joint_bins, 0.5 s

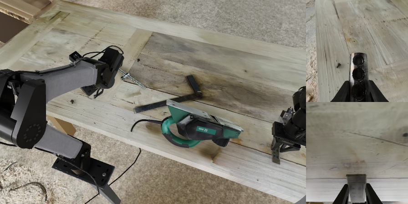R joints -3 109 74 -65 1 -1, 295 -324 34, -18 1 -98, -4 -100 0, 27. L joints -4 77 46 -39 -49 -67, 274 425 128, 27 75 -60, 95 -32 3, 32. Camera -118 -1 705, 55 20 -81, 34 -94 0

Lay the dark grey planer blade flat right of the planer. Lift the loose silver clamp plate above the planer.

125 131 113 147 129 125 0 82 135 146 92 115 95 0
